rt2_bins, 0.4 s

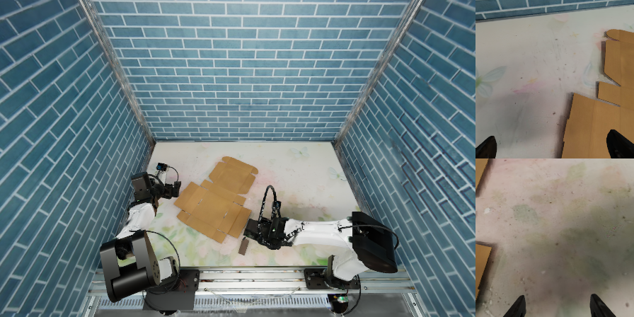R 199 -86 71, 62 -14 -77, -26 -97 -3, 54. L 365 362 137, 81 -16 -57, -18 -98 2, 92. Camera -121 66 888, 64 -1 -77, -1 -100 1

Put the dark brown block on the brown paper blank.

0 101 167 127 133 143 124 107 128 128 128 127 128 128 0
